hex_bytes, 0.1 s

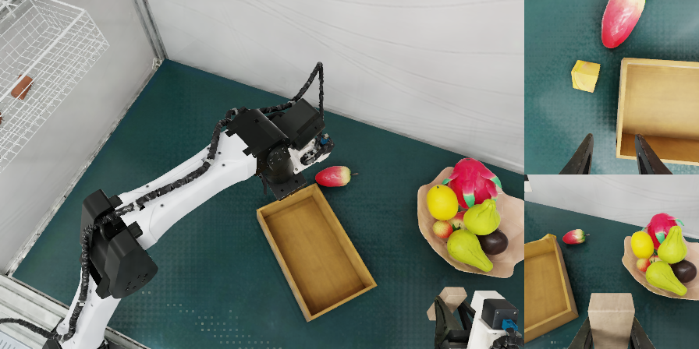R 299 593 56, 1 44 90, 100 1 -1, 30. L 41 647 305, 21 96 16, 48 4 -88, 39. Camera 774, -1 89 45, 100 2 0

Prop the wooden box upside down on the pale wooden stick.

800800800800800800B8E81B80480A7F87FE80A93D
